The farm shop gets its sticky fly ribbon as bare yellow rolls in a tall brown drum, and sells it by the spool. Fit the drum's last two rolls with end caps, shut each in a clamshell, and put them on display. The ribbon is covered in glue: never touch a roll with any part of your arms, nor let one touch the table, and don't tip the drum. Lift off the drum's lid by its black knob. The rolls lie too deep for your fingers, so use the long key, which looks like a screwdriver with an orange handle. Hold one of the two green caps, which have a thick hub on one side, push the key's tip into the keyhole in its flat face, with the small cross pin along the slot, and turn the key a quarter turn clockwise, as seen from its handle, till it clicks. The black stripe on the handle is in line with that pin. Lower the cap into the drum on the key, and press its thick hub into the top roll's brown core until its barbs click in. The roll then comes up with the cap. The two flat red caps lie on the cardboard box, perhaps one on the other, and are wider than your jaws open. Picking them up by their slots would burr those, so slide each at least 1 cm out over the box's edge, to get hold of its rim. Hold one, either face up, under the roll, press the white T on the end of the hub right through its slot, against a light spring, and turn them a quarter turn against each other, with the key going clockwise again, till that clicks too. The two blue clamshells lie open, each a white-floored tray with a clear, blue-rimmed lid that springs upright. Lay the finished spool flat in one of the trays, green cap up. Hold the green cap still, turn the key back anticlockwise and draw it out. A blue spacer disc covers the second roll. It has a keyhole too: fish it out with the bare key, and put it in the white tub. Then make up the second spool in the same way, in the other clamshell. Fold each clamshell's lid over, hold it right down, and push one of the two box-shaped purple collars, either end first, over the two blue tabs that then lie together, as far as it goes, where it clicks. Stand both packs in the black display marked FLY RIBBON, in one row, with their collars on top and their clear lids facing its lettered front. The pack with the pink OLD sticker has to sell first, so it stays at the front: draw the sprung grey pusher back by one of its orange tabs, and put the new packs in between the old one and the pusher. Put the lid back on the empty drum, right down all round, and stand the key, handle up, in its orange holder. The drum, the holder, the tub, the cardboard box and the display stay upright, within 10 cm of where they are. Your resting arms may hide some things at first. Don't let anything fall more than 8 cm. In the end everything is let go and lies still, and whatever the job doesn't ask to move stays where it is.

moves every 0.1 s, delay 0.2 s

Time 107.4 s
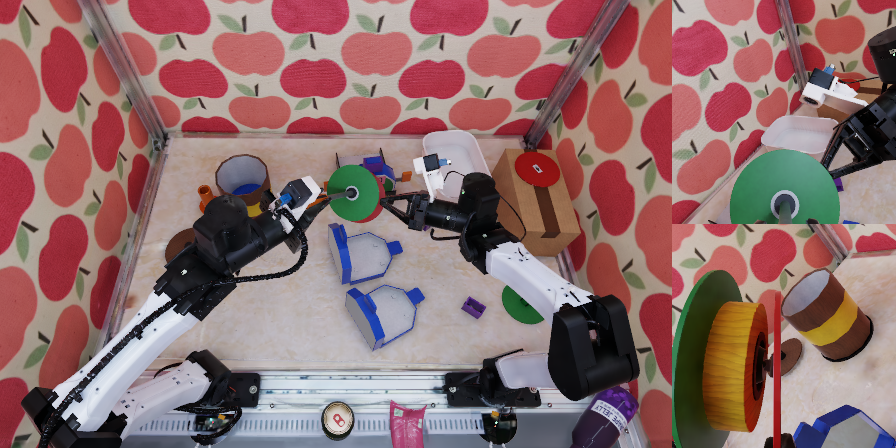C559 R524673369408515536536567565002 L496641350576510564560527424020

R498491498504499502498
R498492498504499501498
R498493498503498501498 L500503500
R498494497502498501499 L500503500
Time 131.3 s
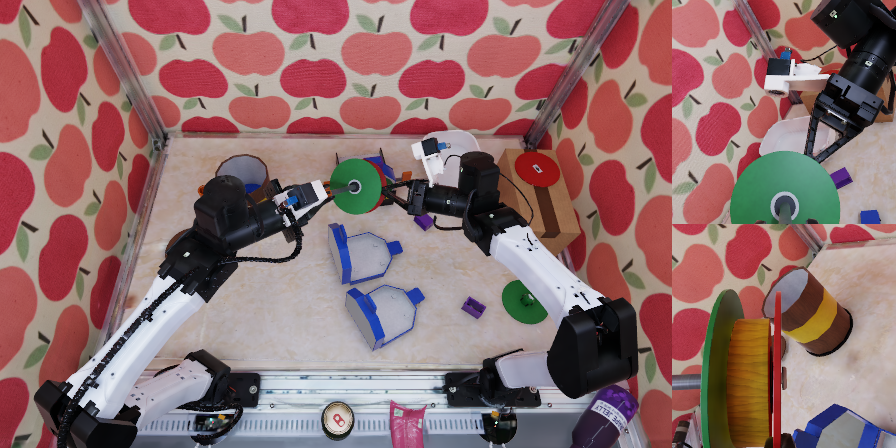C559 R524668373412528538546568557002 L498642353585514551539547421020

R494506483489483493499 L504520487507522520490
R494506482488483494499 L504520487506522520490
R494507482487484493499 L503520487506522520490
R494508480486484494499 L502521486506522520490
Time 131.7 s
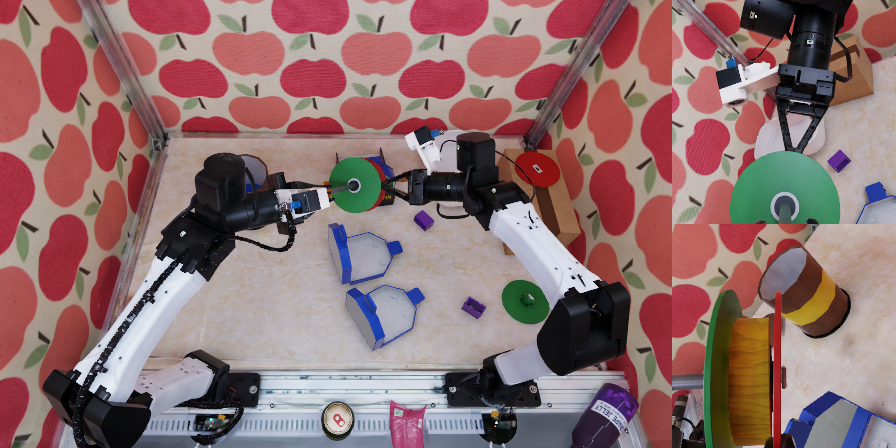C559 R524667376412537528547566559002 L498642353589523538517561423019

R495509479485484493499 L501522485505523520490
R495509478484484493499 L500522485505522520490
R495508479484485493499 L499521486505522519490
R496508478483485494499 L498521486505521519490
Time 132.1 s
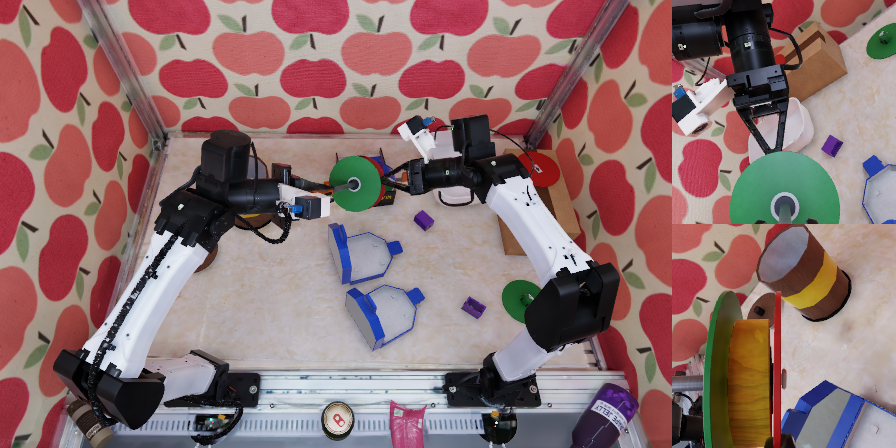C559 R523665378413546519547564561002 L498643352590535526492571430019

R496507478483487495499 L498519487503519517490
R495507478483488496499 L499517488502517515490
R495507477484490497499 L499515489499513511490
R495506478486492499499 L500513490498510508490
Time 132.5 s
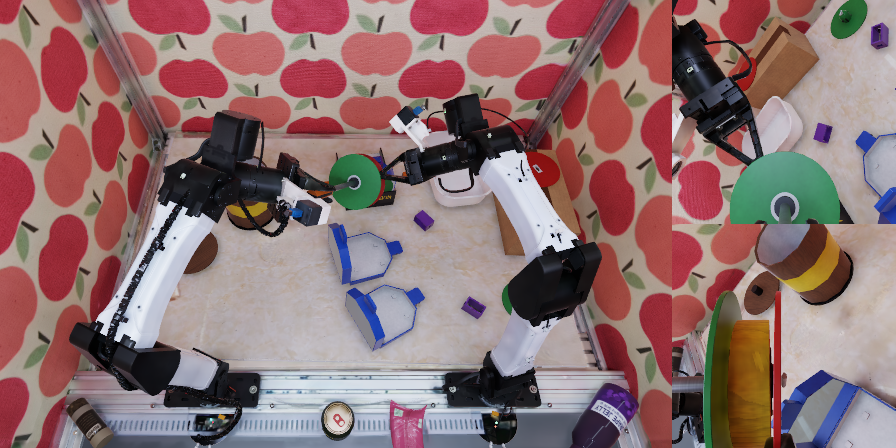C559 R523664380415553509546563563002 L498643352587547516470575442019

R495507477486494500499 L501512490495506505490
R495506478487495501499 L501511491494504503490
R495507479487495501499 L501510491493503502490
R495507480488495501499 L500509490492502502490
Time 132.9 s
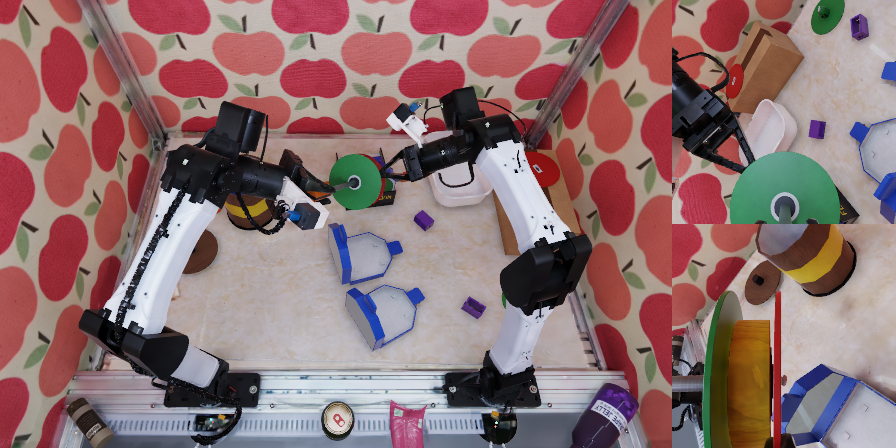C559 R523664380416555506545562564002 L498644352585552512461576448019

R495509481488495501499 L499507488492502502490
R496510482488496501499 L497504485491502502490
R497511484488496501499 L495502483491502502490
R498512485488497500499 L495500482491502502490
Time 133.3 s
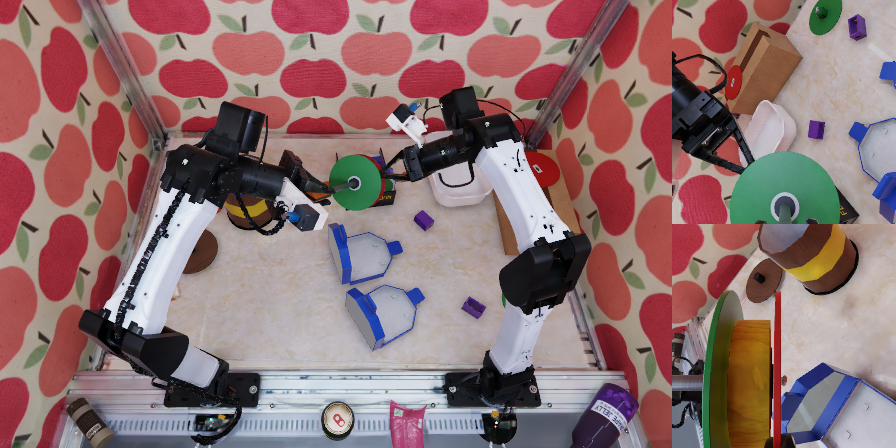C559 R523664380416554504544563564002 L498644351585552511460576449019

R499514487488497499499 L495500482491502502490
R501516489488498498499 L496502484491502502490
R502518491488499496499 L496502484491502501490
R503520492488500495499 L496502484491501501490
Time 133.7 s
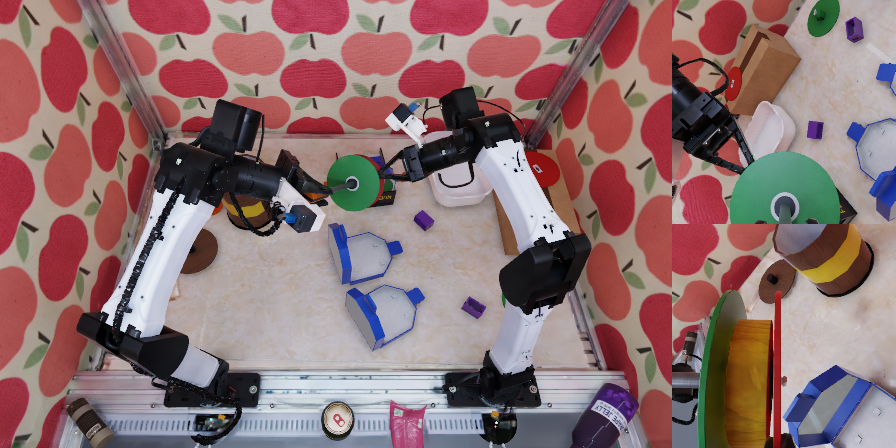C559 R522662378414551502539565565002 L496642350584553511459576449019

R503521492489501495499 L496502484491501501490
R504521492489501494499 L496500484492501501490
R504522493489501494499 L496500485492501500490
R505522493489501494499 L496501486492501500490
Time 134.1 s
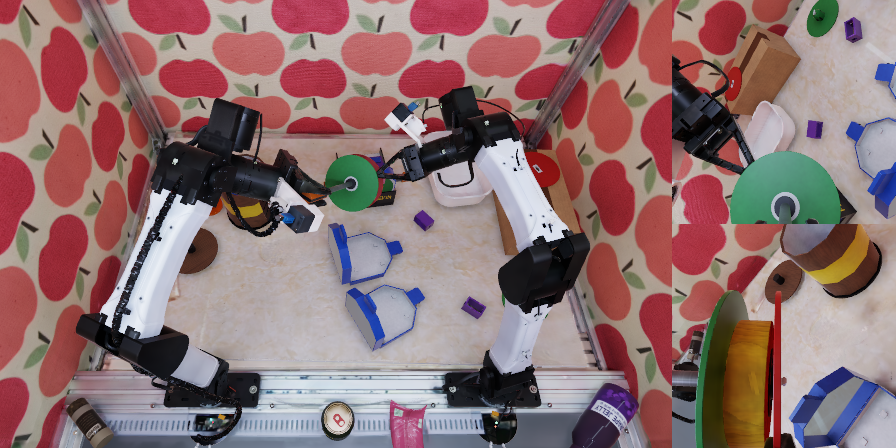C559 R521662378413549500538566565002 L496641349584553511459576449019

R505522494490502494499 L497501486492501500490
R505521495490502494499 L497501487493501500490
R505519496492502494499 L497500488494501500490
R507515499494502494499 L498498490495501499490
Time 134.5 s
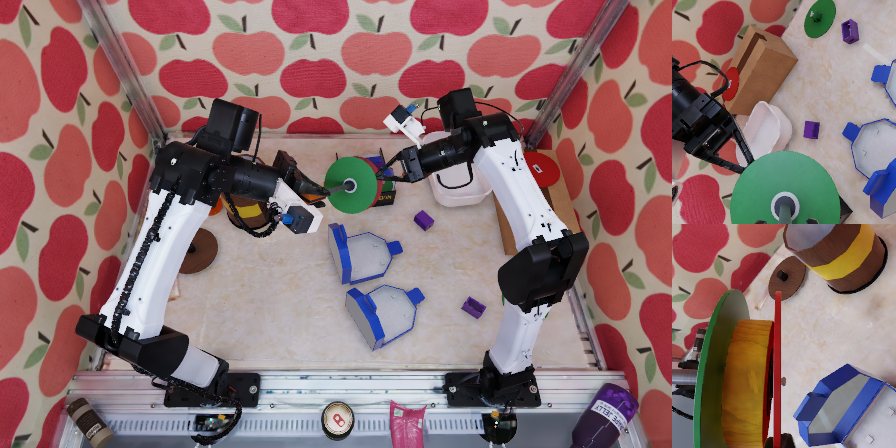C559 R521663377413549498537568563002 L495641348584554510458574448019

R507513501496502495499 L498498491496501499490
R506511503497502495499 L499497493497501499490
R505509505500502496499 L499496495
R505507506501502496499 L499496496
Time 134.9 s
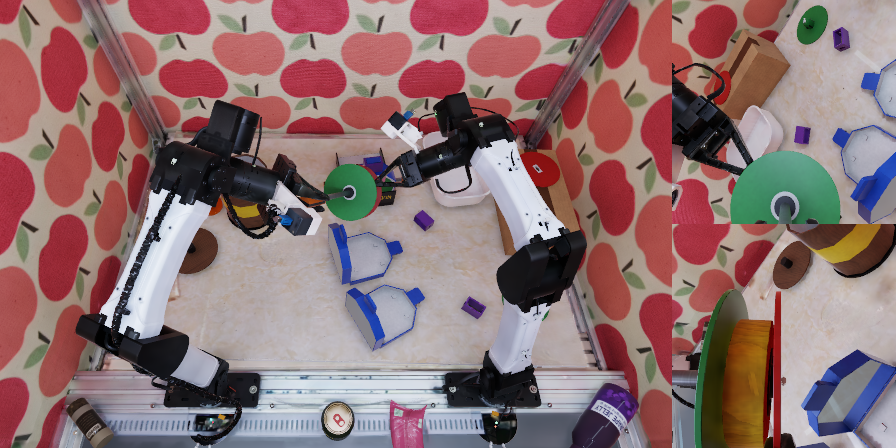C559 R520665374414550494537572559002 L495642346583555507458572445019

R505506507502502496499 L499496497
R505506507502502496499 L499496496
R505505507502502497499 L499496497
R504505507502502497499 L500496497
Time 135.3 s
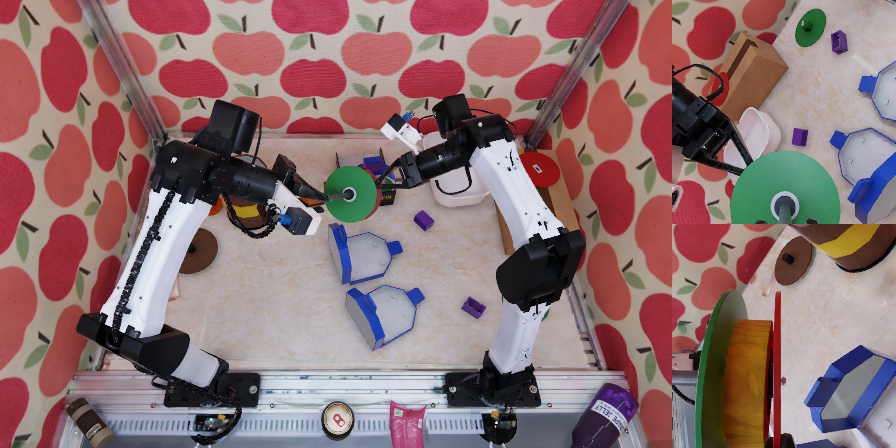C559 R520665374414550492537573558002 L495642346583555507458571444019

R502502503501501499499 L500498498
R500499499500500500499 L500500500
R501500500500500500514
R501501500500500499509
R502500500500500500506
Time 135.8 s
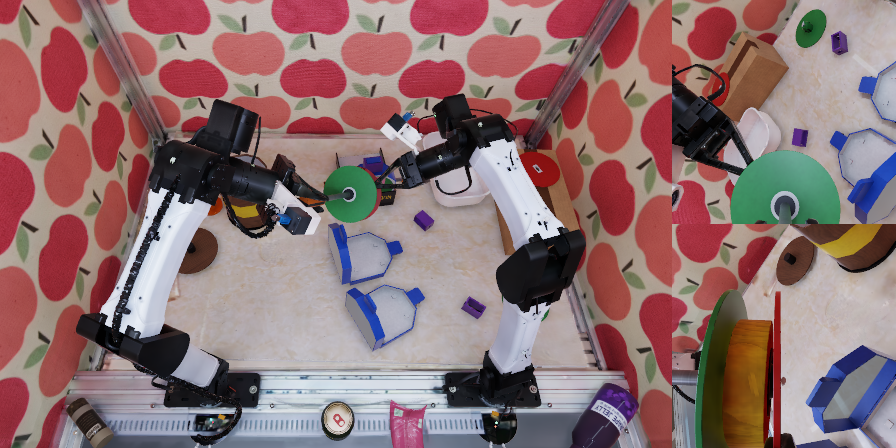C559 R520665374414550492537573558003 L495642346584554507458571444019

R501495499 L503502498
R504493499 L503502498
R506491499 L502502499
R511488499501499502500 L503500501501500500490
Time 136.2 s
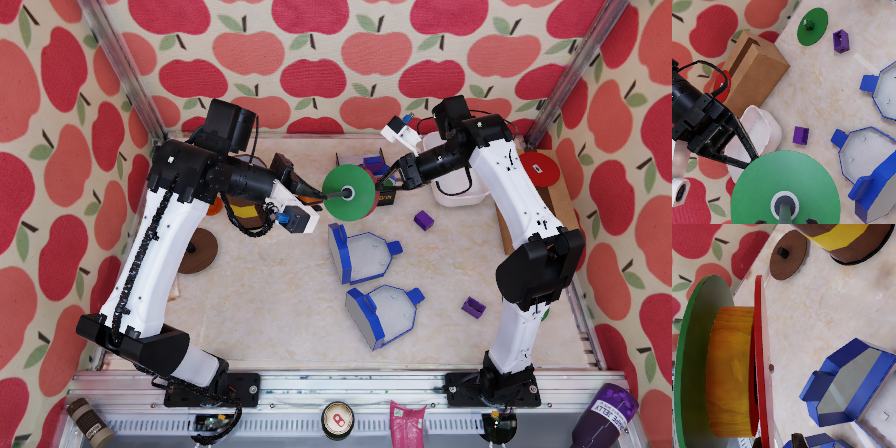C559 R521667374415552492539572557012 L494641347584554507459571444019

R514485500 L503499504502499500490
R517481502502500503500 L507498511506496497490
R519480502502500503500 L510499518510492494490
R516481504503500504500 L520507522510486489490
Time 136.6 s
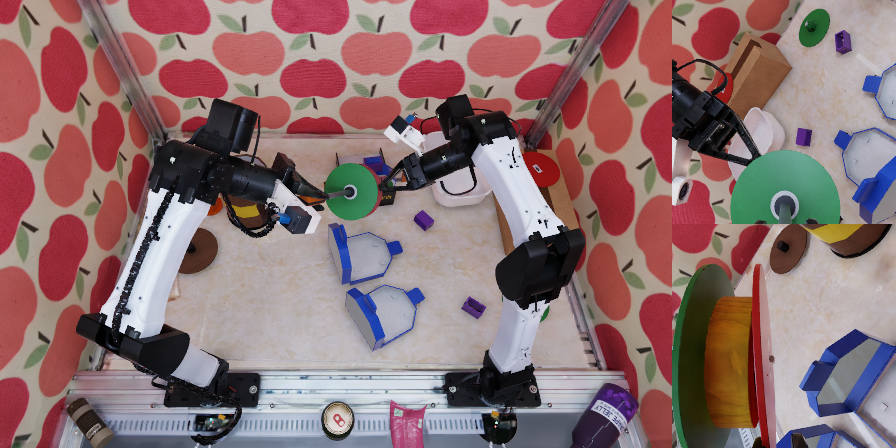C559 R524666373416553490539573556012 L495641347584553508459573445019

R509480503505498505500 L529512526510482484490
R501485500511494507540 L543525530495478485490
R498490500516492508540 L551532539482474486490
R501507499524487508537 L552538543472472489490
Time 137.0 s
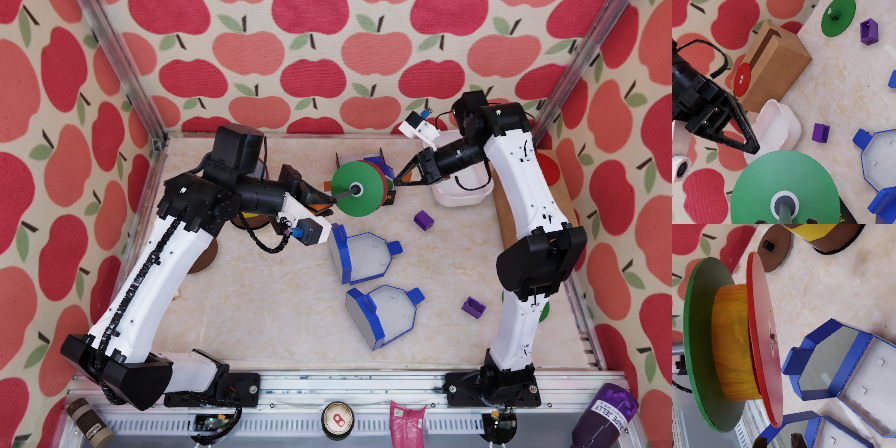C559 R531666376417556492543571555020 L500647348587546518469578445019

R506518499531484509516 L550548542466471491490
R511526498540480510509 L539554536462472498490
R513528499547477512500 L530556528460473504490
R514532500550475512500 L522545522462476509490
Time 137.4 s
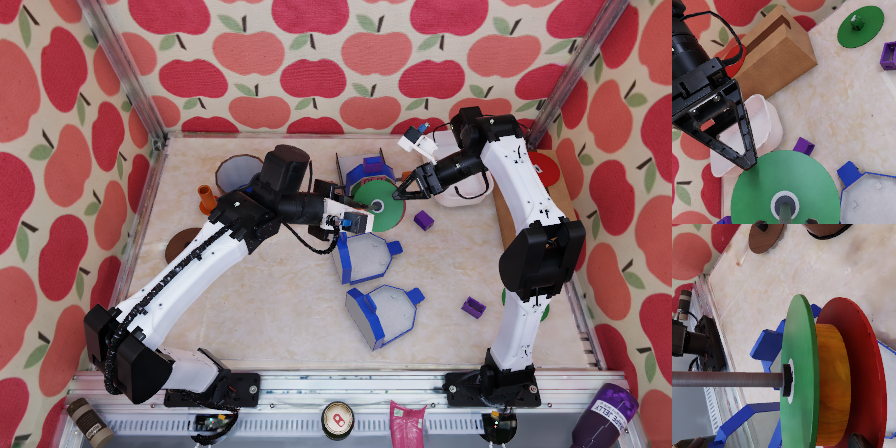C559 R534678375418556488537566565065 L516661354586547522487561422019

R514536502551474512500 L517533519465479513490
R514538502550475513500 L510523516476485510490
R514540503549475513500 L502525512486490507490
R511537504543478512500 L493533506492493505490
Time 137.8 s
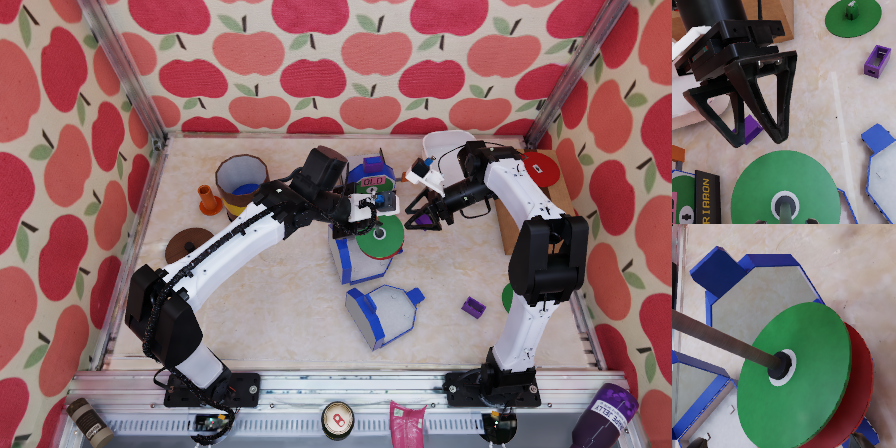C559 R542698371418556488517543589065 L524674359577561517500528404019

R509536505537481512500 L489538505495495505490
R504525504526487511500 L489537504496496505490
R501514503518492510500 L490526506497495504490
R496498505512496509500 L495511507500496501490
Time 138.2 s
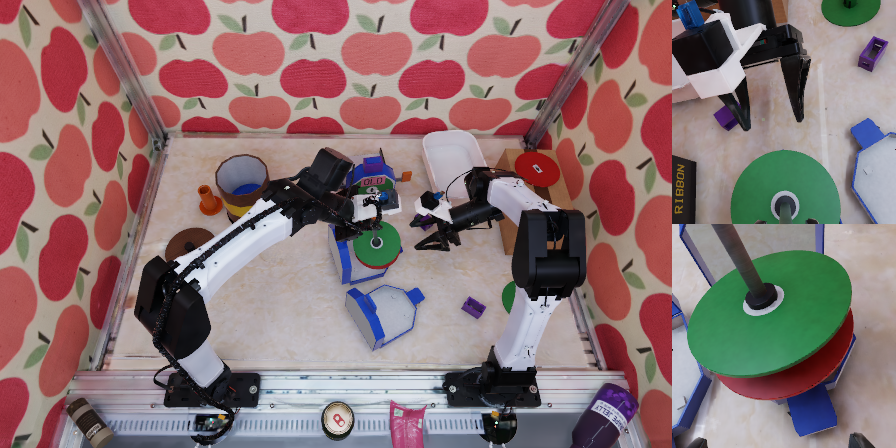C559 R548715370418556489496513599065 L523682359574566514502519402019

R493490506509498508500 L498505507501497500490
R492487506506500508500 L498505506501497501490
R492487505504501508500 L498505505501497501490
R492487504503501508500 L498505505500497501490
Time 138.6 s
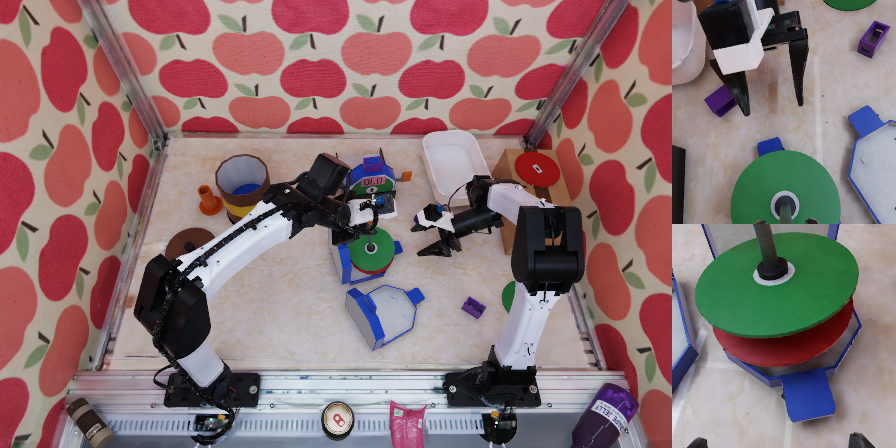C559 R550719370417555490489503599065 L521685360573567514503517402019

R492487504502501508500 L498506504500497501490
R492487503502501508500 L497505504500497501490
R493487503501501507500 L497505503
R494489502501501506500 L498502503
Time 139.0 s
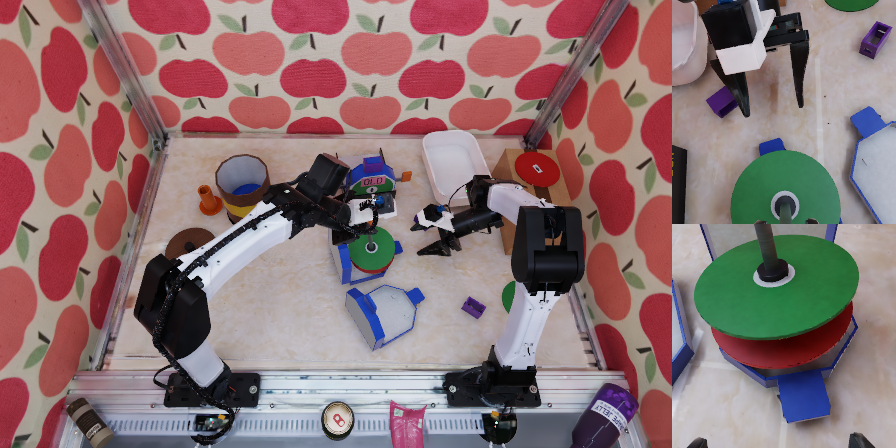C559 R549719370417555491489501599065 L521686360573567515504517402019

R496492502501501504500 L499500502
R497494501
R498496501
R499497500
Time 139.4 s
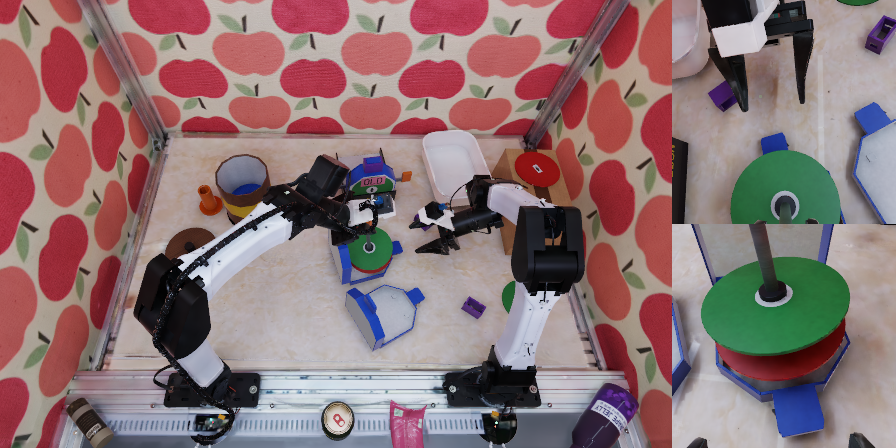C559 R548717371414550492490500600065 L521687361572568516506517402019

R500498500
R501498499
R501498499
hold
hold
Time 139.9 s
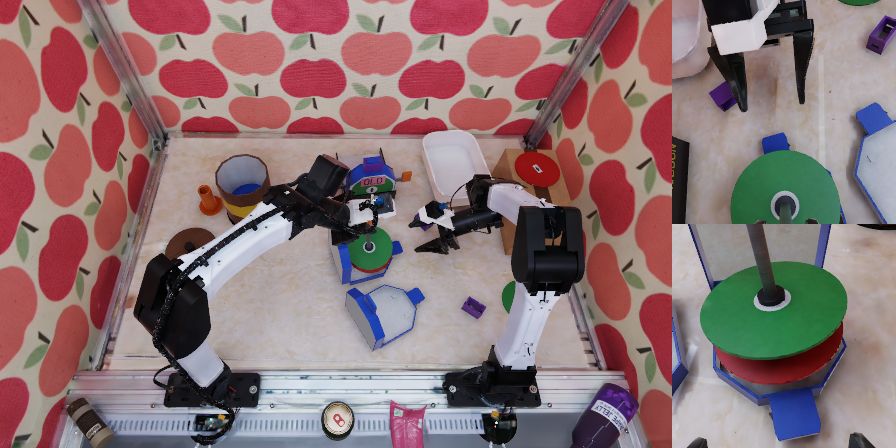C559 R548717371413550492491499600065 L521687361572568516506517402019

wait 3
L500500501
L501500502501501500490
L501503503
L502505505502501500490
L502511504
L502516503
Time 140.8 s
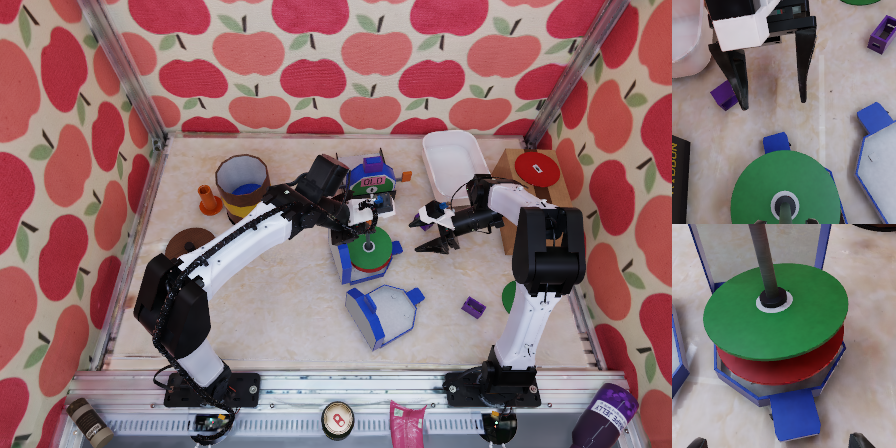C559 R548716371413550493491499600065 L521687361572567517506518402019

L499518498499501501490
L497515494498501502490
L497510492498501502490
L496506491497501502490
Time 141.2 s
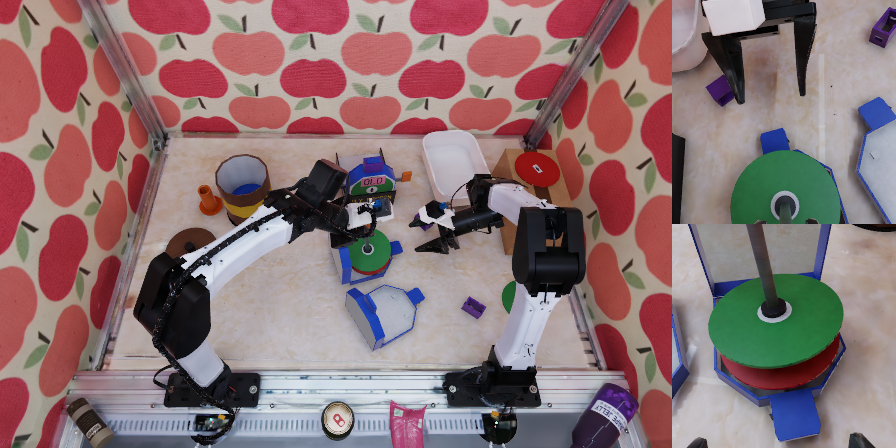C559 R548716371413550493491499600065 L520691361572568516506517402019

L499503496495501503490
L502504500493501504490
L504506503491502505490
L507509507489502506490
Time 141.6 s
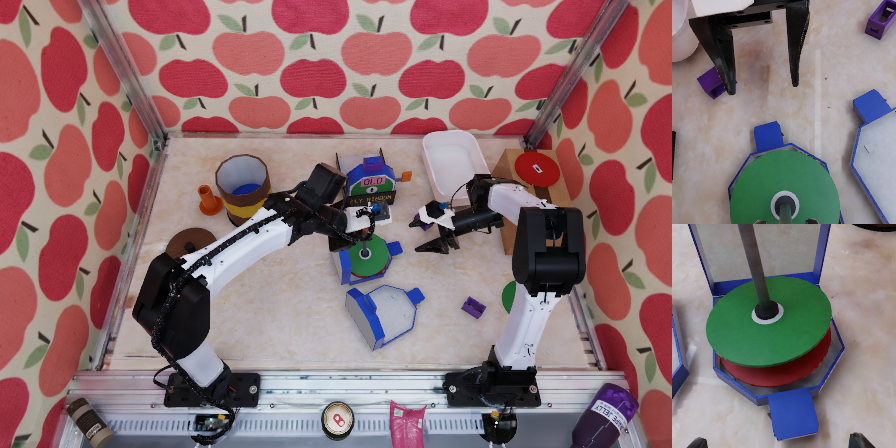C559 R548716371413550493491499600065 L519692360571569515506515401019

L507514508488502507490
L506515505488502506490
L505513501489502505490
L504511500491502504490
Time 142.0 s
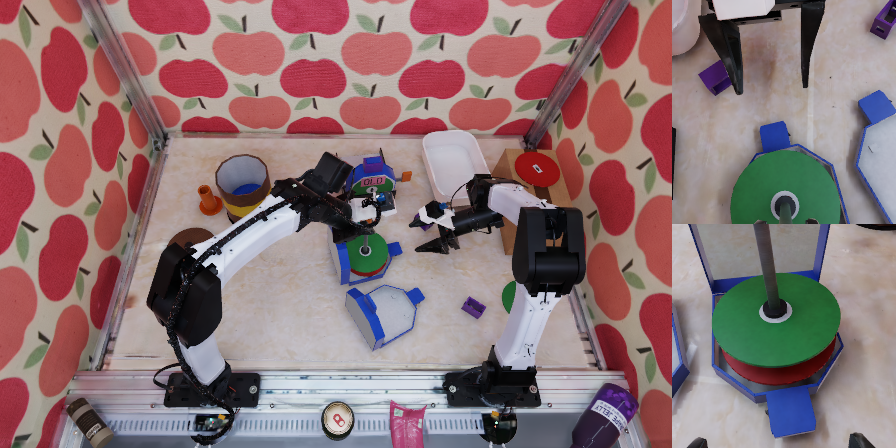C559 R548716371414550493491499600065 L521692364568573512506511401019

L504510502491502504490
L504510501492502503490
L505510501493502503490
L504509501494502502490
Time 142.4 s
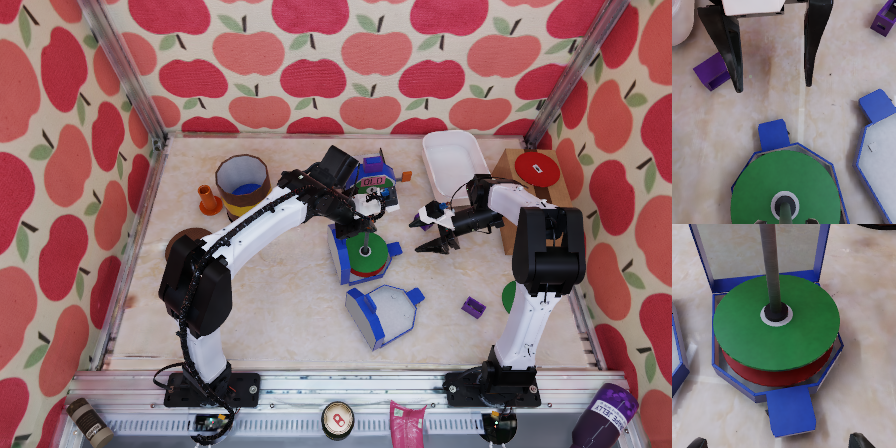C559 R548716371414550493491499600065 L522693366566575509506506400019

L504508500494502502490
L503508499495502501490
L502508498495502501490
L502508498495502501490
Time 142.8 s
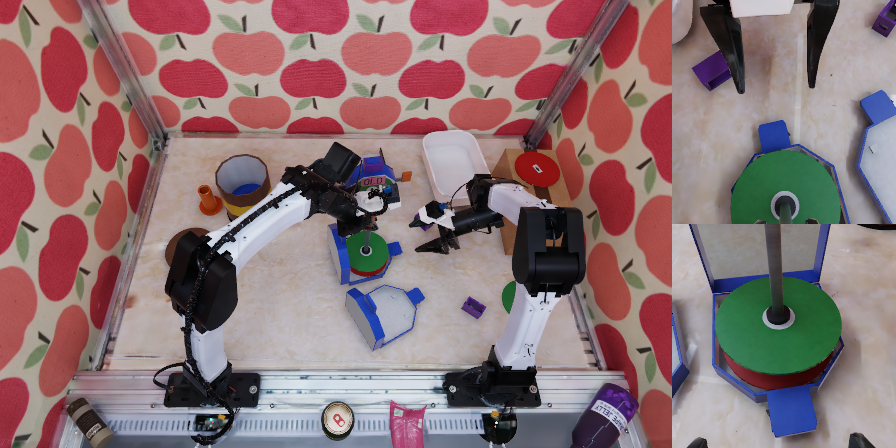C559 R548716371414550493491499600065 L523693367565576508506505400019

L502509498495502501490
L503509498495502501490
L502508498496502501490
L501505497497502501490
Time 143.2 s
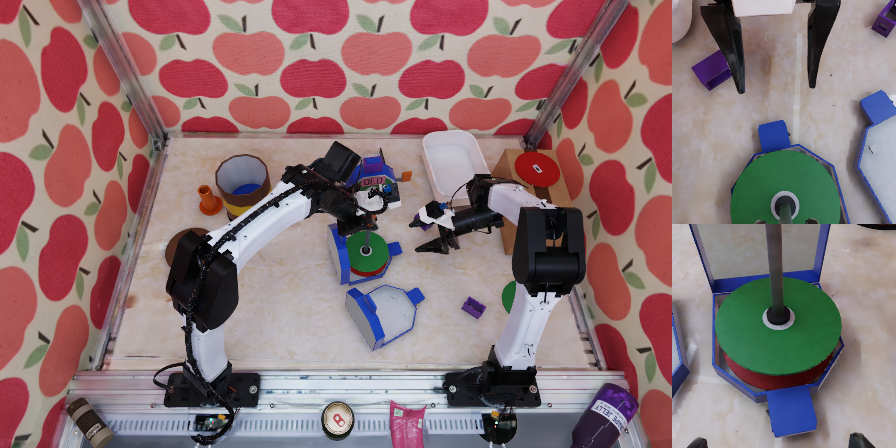C559 R548716371414550493491499600065 L523694367565576507506504400019

L500505496498502501490
L500505496
L500505496
L500505497
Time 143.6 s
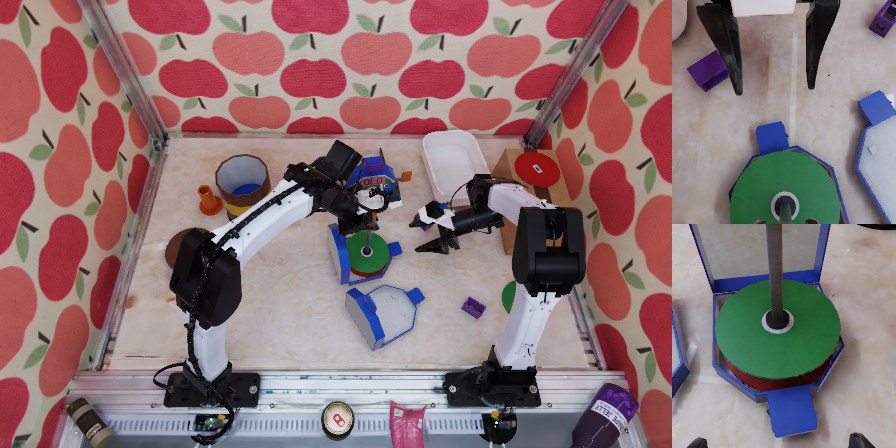C559 R548716371414550492491499600065 L523694367565576505505503400019

L500505497
L500504497
L500504497
L500504497
L499504497
L499504498
L499504498
L499504498
L499504498
L499504498
L499504498
L499504499
L498504499
R494501501500498502500 L499503499
R489501502501497504500 L500502500500500500490
R477505502500494508500 L500501500
R465508502500491512500 L500500500
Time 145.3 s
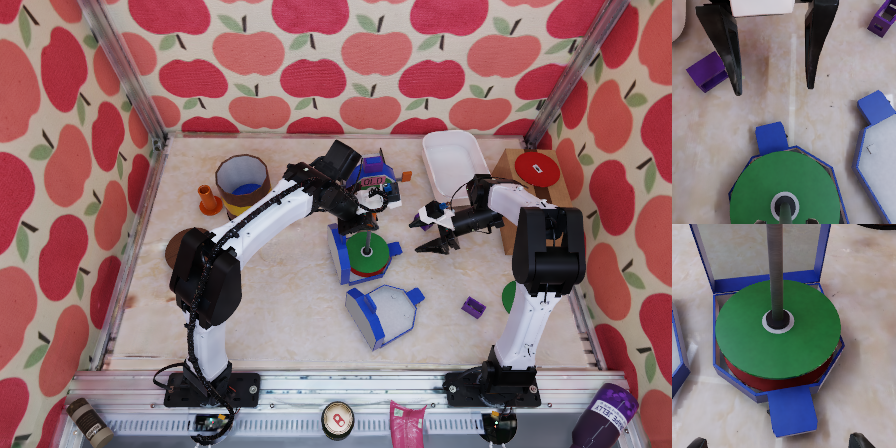C559 R548716371414550492490499600065 L523694367565576505504502400019

R452515504498489515500
R445518506498488517500
R449516507499491514500
R455513506501495511500
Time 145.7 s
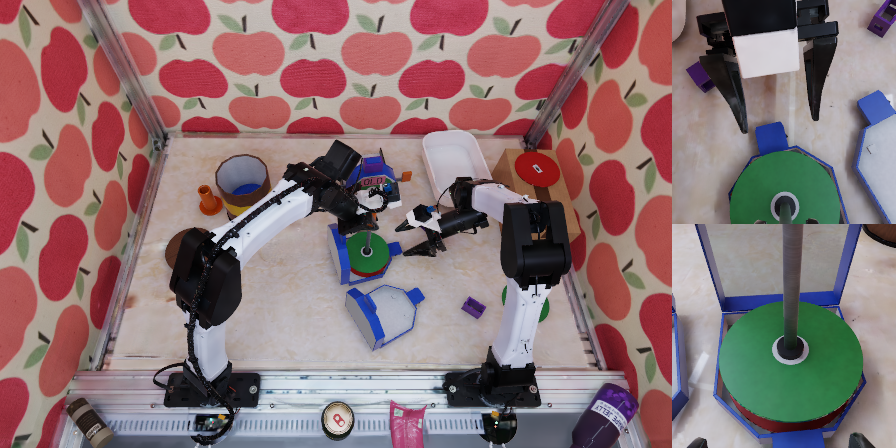C559 R538720369412544482480500598065 L523694367565576505504502400020

R470510505501498508500
R481511506501500506500
R490515504499501505500
R494518502497501504500
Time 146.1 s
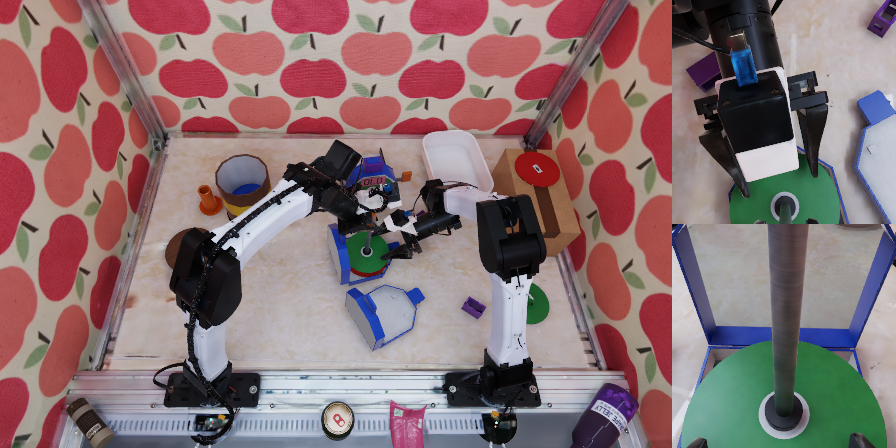C559 R526724369411538475472497596065 L523694367565576505504502400020

R495516500496501504500
R495513500496501504500
R495509499497501504500 L500500501
R496508500497500503500 L500500503501498500490
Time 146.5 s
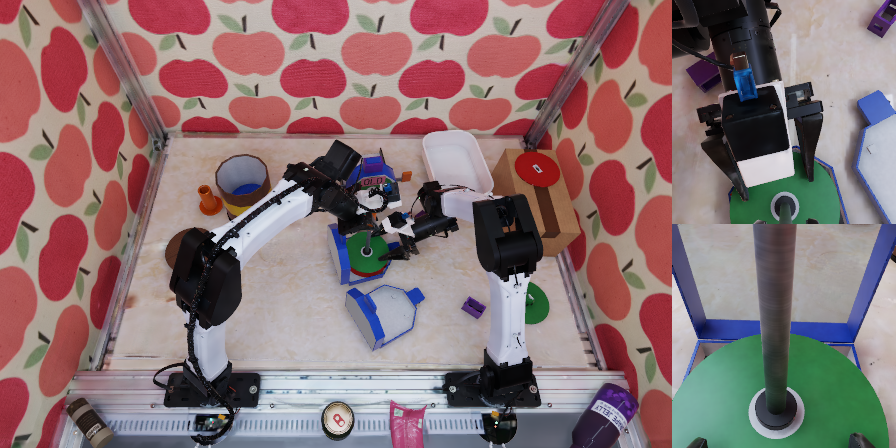C559 R525727370410537476473497596065 L523694367565576505504502400020

R496508500498500502500 L501499506501493499490
R496508500 L501499508501488499490
R496508500 L500498511500476498490
R497508500 L499497513501467498490
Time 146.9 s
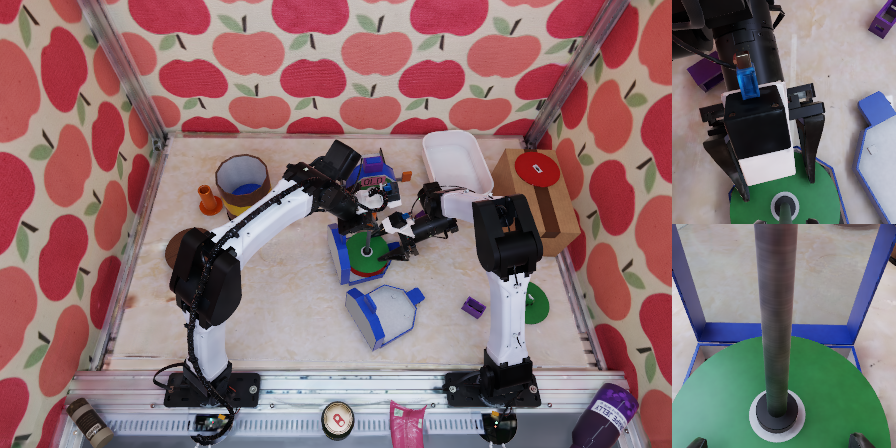C559 R525727369410536476473497596065 L523694368566575505506502400020

R498509500 L498498513501457498490
R499509499 L496498514500450498490
R499509499 L493499513499446498490
R500509499501499497500 L489500512498444498490
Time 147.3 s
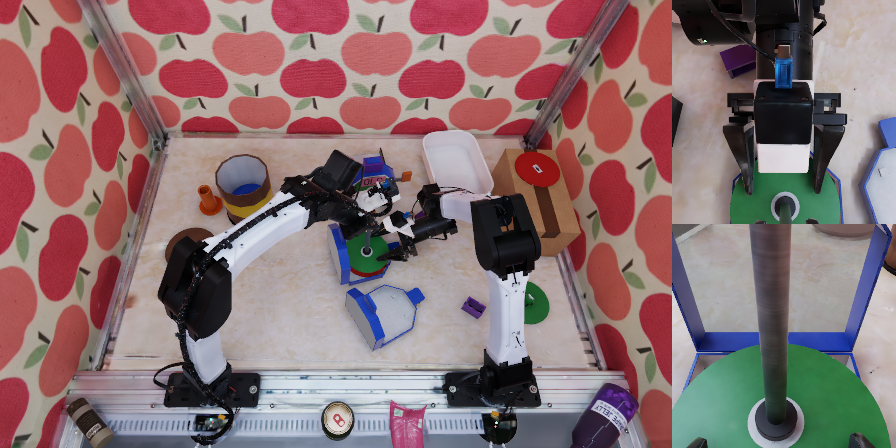C559 R524726369408531476474499597065 L523694368563575522533501405020

R501509499500499496500 L486501510498443498490
R501508498500499496500 L483502508498443497490
R501508499500499496500 L482502505499445497490
R501508499500499496500 L482502503499447498490
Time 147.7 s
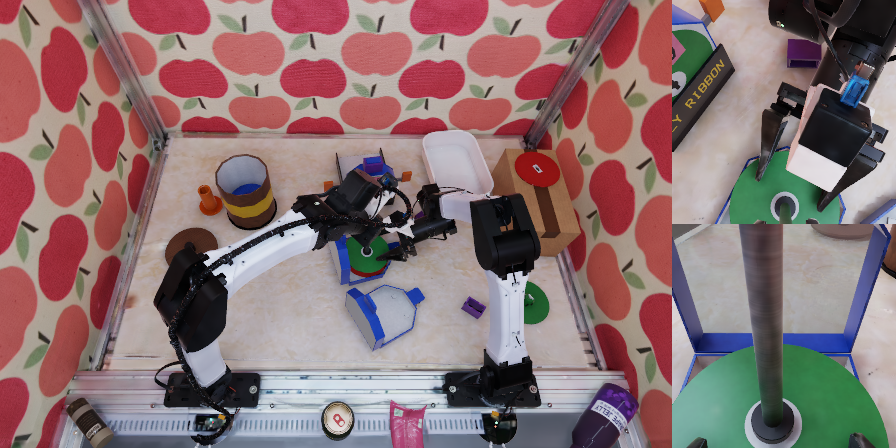C559 R524727370408531476474498597065 L523694370546575547572501430020

R501509499500499496500 L483502502498450499490
R501509499500499496500 L483501500498454499490
R502508499500499496500 L481501498499456499490
R502508499500499496500 L481500496499458500490
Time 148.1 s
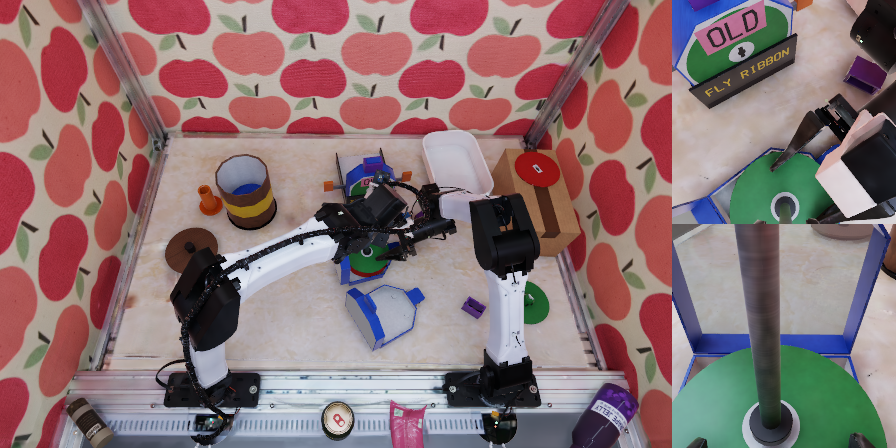C559 R523727370408531476474498597065 L521694371521575563595500468020

R502508498500499496500 L481499494499459500490
R502508498500499496500 L481498493499460501490
R502507498500499496500 L486497494500464500490
R502507498500499496500 L492495495501468500490
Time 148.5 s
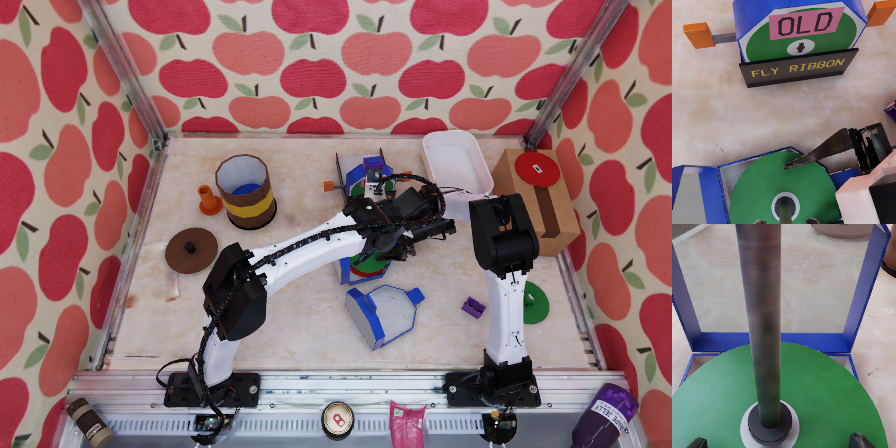C559 R523727370408531476474498597065 L520694371498576565600498506020

R502507498500499496500 L500493497502487499490
R502507499500499496500 L507491499503503497490
R503507499500500496500 L506489499504512497490
R503507499500500496500 L506487500504517497490
